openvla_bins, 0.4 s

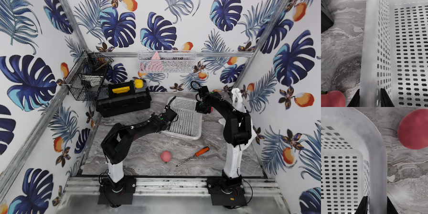R 296 35 985, 7 37 93, 97 20 -15, 21. L 17 103 921, 1 1 100, 96 27 -1, 26. Camera 878, 0 -64 -77

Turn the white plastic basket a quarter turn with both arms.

135 156 105 128 165 172 47 128 105 147 128 163 172 60
